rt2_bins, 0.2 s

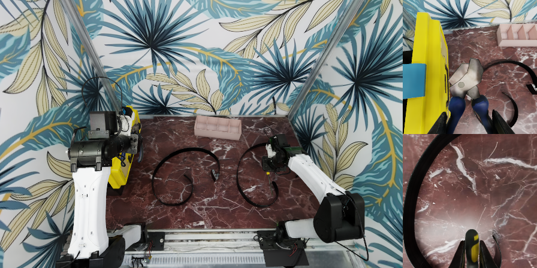R 299 -285 107, 28 -3 -96, -6 -100 1, 15. L 285 301 359, 69 -7 -72, -13 -99 -2, 51. Camera -103 68 891, 61 -3 -79, -1 -100 2

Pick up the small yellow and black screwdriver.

0 128 128 128 128 128 128 231 126 149 132 133 127 134 132
